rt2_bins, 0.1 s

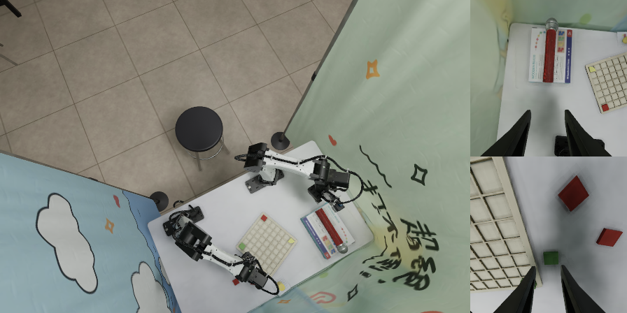R 306 -49 36, 4 3 -100, 26 -97 -2, 36. L 206 378 198, 48 3 -88, 8 -100 1, 50. Camera 133 -10 1358, -22 11 -97, 46 89 0

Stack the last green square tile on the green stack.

0 128 128 128 128 128 129 155 128 128 128 128 128 128 120
